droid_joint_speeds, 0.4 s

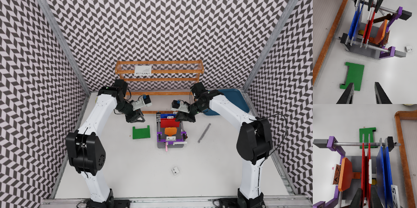R joints 22 116 101 -55 -41 -62, 385 -34 153, -1 71 -71, 100 1 0, 14. L joints -10 106 101 -73 34 60, 367 148 196, 7 -58 -81, -96 -26 11, 33. Camera -104 64 875, 64 1 -77, -1 -100 -2

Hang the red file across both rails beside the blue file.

[0.00, 0.06, 0.06, -0.05, -0.02, -0.01, 1.00, 0.00, 0.00, 0.00, 0.00, 0.00, 0.00, 0.64]
